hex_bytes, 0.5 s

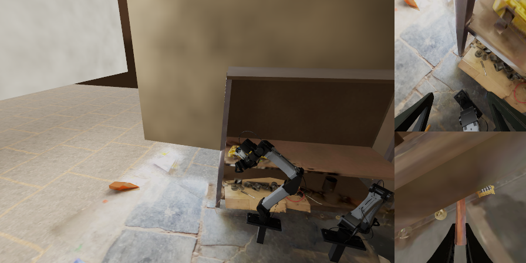R 1116 1186 1001, 29 57 77, 82 27 -51, 18. L 285 735 1022, -29 86 41, 83 2 55, 92. Camera 1232, 0 42 91, 100 0 0

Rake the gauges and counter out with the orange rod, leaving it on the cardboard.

7C89057E34C78AEA29FFF800800800800800800000
